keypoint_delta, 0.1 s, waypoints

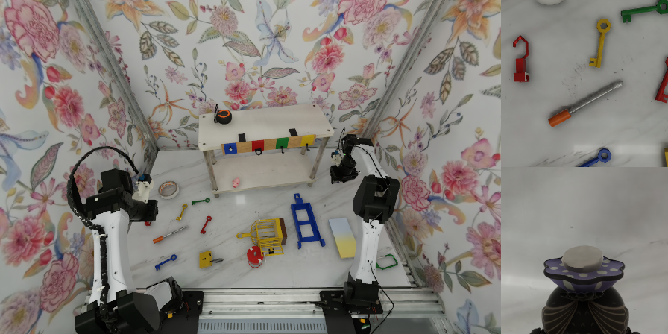R 399 812 582, 0 100 3, 99 -1 11, 49. L -344 656 345, 1 91 40, 100 -1 0, 28. Camera 878, -1 77 64, 100 1 0

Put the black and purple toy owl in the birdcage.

R498418487543494549457493544 L500500500504499500495499500
